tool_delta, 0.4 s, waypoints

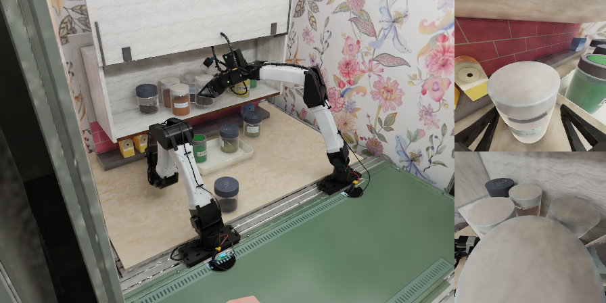R -93 581 1369, -84 47 25, 29 0 96, 80. L -246 803 1218, 7 15 99, 100 3 -8, 91. Camera 866, 0 54 84, 100 0 0

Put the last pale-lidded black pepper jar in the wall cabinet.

R485514521500496500480 L486495526504497496501
